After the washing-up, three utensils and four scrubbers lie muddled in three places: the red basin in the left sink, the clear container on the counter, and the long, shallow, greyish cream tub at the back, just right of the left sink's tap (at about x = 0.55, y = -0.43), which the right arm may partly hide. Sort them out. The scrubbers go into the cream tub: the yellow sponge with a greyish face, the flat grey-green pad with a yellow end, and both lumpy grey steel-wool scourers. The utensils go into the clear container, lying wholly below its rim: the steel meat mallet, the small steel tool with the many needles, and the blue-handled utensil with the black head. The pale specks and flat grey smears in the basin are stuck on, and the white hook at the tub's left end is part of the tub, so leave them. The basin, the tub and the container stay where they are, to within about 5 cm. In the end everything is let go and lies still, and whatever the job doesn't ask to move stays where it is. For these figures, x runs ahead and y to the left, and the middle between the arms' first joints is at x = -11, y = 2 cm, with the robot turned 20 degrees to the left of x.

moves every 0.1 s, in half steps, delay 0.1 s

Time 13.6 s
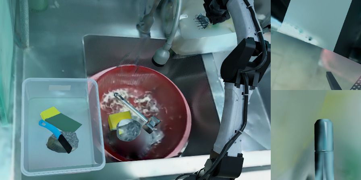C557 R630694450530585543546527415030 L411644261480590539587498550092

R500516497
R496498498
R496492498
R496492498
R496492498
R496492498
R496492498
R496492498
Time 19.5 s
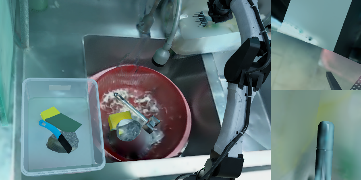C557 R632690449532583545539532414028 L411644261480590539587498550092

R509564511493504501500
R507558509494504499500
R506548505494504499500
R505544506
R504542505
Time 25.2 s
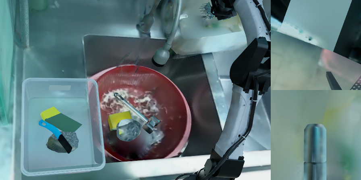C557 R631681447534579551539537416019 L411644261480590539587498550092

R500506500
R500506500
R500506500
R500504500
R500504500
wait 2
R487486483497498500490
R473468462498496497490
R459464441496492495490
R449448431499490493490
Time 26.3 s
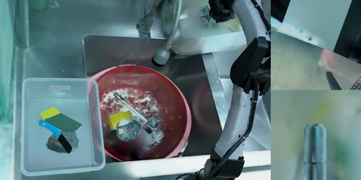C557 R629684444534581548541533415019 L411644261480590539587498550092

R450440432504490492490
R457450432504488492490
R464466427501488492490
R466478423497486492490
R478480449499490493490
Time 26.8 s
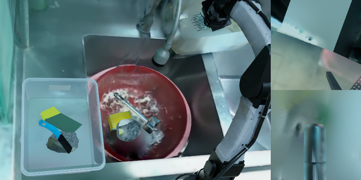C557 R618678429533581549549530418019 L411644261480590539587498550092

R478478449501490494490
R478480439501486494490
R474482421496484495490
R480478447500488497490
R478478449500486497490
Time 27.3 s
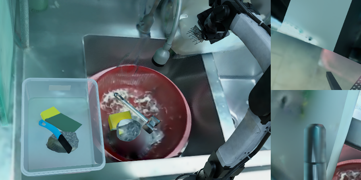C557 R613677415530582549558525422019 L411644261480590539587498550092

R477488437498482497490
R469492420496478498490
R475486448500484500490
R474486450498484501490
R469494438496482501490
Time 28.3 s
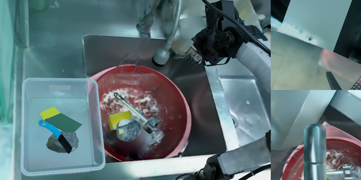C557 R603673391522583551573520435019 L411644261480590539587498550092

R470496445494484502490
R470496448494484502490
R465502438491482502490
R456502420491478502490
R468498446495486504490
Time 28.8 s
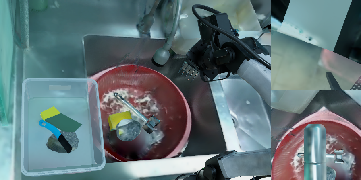C557 R596673377516585550582517445019 L411644261480590539587498550092

R468498449495488504490
R462502441491488502490
R453504425490484503490
R469500450495492504490
R468500452495492504490
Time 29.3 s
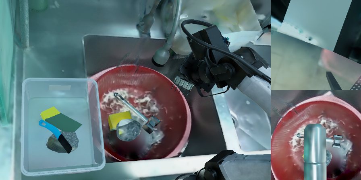C557 R588671365509587548589515456019 L411644261480590539587498550092

R460502445494490502490
R450500432492484503490
R469498456495492504490
R467498457497494502490
R456498450494490502490
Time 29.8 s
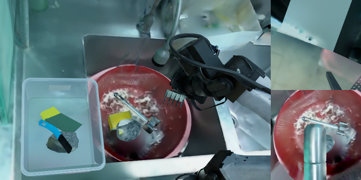C557 R579671354503589546593514467019 L411644261480590539587498550092

R442494441495486504490
R460492465498494504490
R454488470498494504490
R442484467498490504490
R426484456498484504490
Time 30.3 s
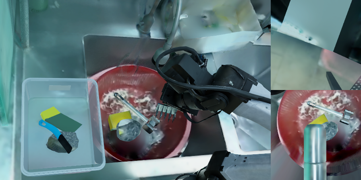C557 R570671344498590543597513478019 L411644261480590539587498550092

R446486473498492504490
R448488475498492504490
R438486469498490504490
R423486459498484504490
R444490473498490501490
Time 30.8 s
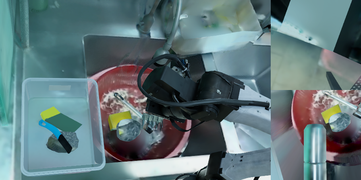C557 R558670335491591541599514491019 L411644261480590539587498550092

R443490476498490501490
R434488470498488504490
R417486461498482504490
R441490472498490504490
R436490473498488504490
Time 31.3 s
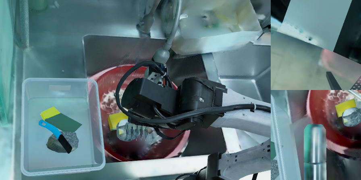C557 R546669328486591539599514503019 L411644261480590539587498550092

R428490469498486504490
R411488460499480506490
R435494472498486504490
R435492472498486504490
R430490471498484504490
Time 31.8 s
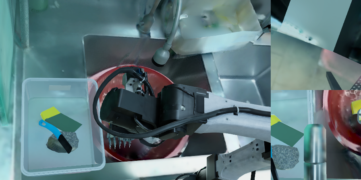C557 R534669323480591538598516513019 L411644261480590539587498550092

R423492466500480503490
R446496476498486501490
R453496478498488501490
R453492481498490504490
R450494478498488504490
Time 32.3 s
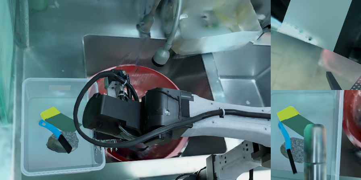C557 R525668318476590536596517521019 L411644261480590539587498550092

R457498480500490503490
R464498483498490501490
R466496486498492501490
R467496487498494501490
R468496484498494501490
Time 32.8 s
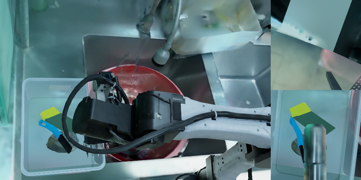C557 R520667316473590535595518527019 L411644261480590539587498550092

R471498485498494501490
R472498486498494501490
R477500490
R480500490
R484500492
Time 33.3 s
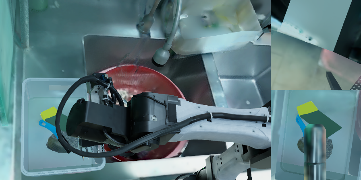C557 R517667314472590535594518529019 L411644261480590539587498550092

R482498493
R482498493
R482498493
R489502493
R495502496
hold
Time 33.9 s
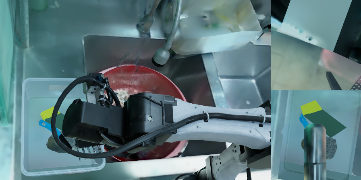C557 R515667314472590534594518530019 L411644261480590539587498550092

hold
hold
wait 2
R496506511505486496490
R492512522509474493490
R486518528513462490490
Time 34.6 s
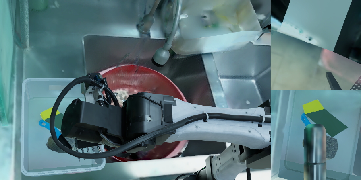C557 R514667313470589533592518533019 L411644261480590539587498550092

R492528539516458485490
R496536544518454481490
R500542543520452477490
R499542541520452477490
R499540541520452477490
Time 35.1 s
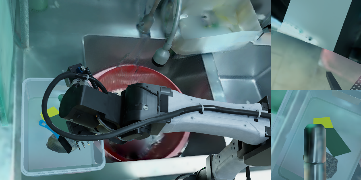C557 R509668320464587534581511558019 L411644261480590539587498550092

R499540541518452478490
R496540541518450478490
R496540541520450477490
R498540540521450478490
R498540540521450478490
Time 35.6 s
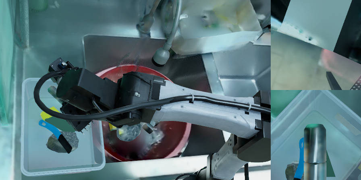C557 R505670328461586534561496579019 L411644261480590539587498550092

R499540541520452480490
R497542542518452478490
R498544540520452477490
R495544539521452478490
R492540539521450481490
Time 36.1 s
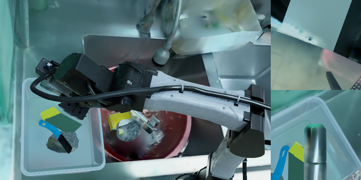C557 R502674336459584535534479592019 L411644261480590539587498550092

R495550539521452481490
R496560541521452481490
R502586529515462481490
R509606518509470483490
R515600506503480485490
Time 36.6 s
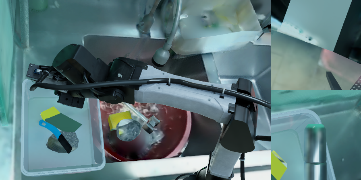C557 R497681344454581536508463593019 L411644261480590539587498550092

R518600501499488486490
R518592501498494491490
R518588501495498494490
R523568500494498492490
R523560500495500494490
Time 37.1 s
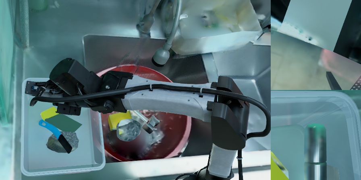C557 R497696345456582535499461592019 L411644261480590539587498550092

R518552501
R518556501495502496490
R523558500495502494490
R523552500495502494490
R523546500495500494490
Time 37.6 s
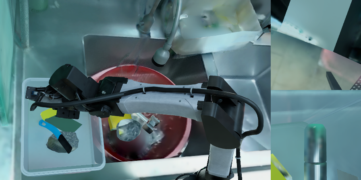C557 R497702345455582535499461592019 L411644261480590539587498550092

R520542500495500496490
R520544500495502496490
R523546500494502495490
R523542500495502494490
R523534500495502494490
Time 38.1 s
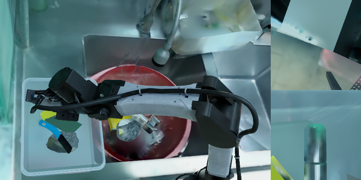C557 R497706345455582535499461592019 L411644261480590539587498550092

R520528500495502496490
R520526500495502496490
R520526500495502496490
R521526501495502496490
R517520499
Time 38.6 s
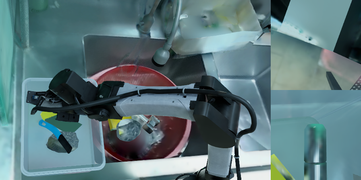C557 R498708345456583534499461592019 L411644261480590539587498550092

R510512500
R503504498
hold
R500500497498500501514
R500500497500500500510
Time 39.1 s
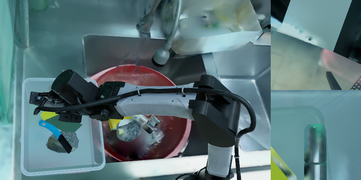C557 R500710345457584534499462593020 L411644261480590539587498550092

R502500499500500500508
hold
hold
hold
R507472492497500500500
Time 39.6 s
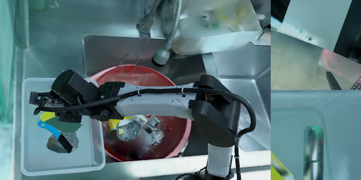C557 R500710345457584533499462593029 L411644261480590539587498550092

R513446487
R515410481494502502500
R507376477493504511500
R496374472484512515500
R488382471475516517500
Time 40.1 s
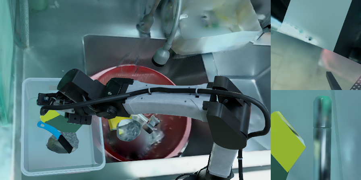C557 R508704341466590528498469595029 L411644261480590539587498550092

R490406467468522514500
R491424462463524511500
R490430465462526509500
R487430470460526511500
R490432480462526509500
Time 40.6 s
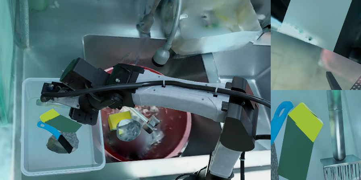C557 R512694334472595512511491599029 L411644261480590539587498550092

R491434489464526505500
R490438497470524503525
R487444503472520504525
R485466504482512503512
R484480505491506505500
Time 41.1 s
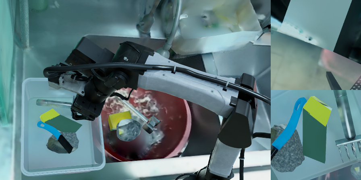C557 R514684332474597495527512595053 L411644261480590539587498550092

R484488502495502504500
R487490503
R485488504
R486488505
R491490505
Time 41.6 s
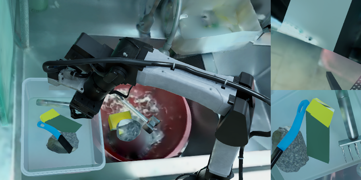C557 R512683332473596493529515594053 L411644261480590539587498550092

R495496504
hold
hold
hold
hold
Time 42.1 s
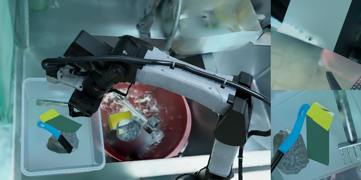C557 R512682332473596493529516594053 L411644261480590539587498550092

hold
R490526500506500501500
R480554497507502499500
R478584494509504498500
R490608490509506488500
R499600486507504487500
R500590487509504488500
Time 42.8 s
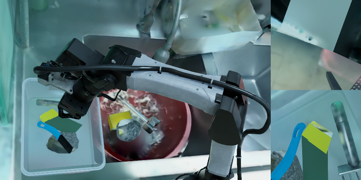C557 R505691334468595497530513594053 L411644261480590539587498550092

R501578492508504491500
R503574490507504489500
R510560490504502489500
R511554489505502491500
R510548490505500494500
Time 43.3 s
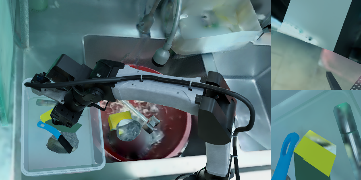C557 R502703333469595500532510594053 L411644261480590539587498550092

R511548489504500492500
R513550487503500490500
R513546487504500492500
R513542487504500492500
R516540488504500492500
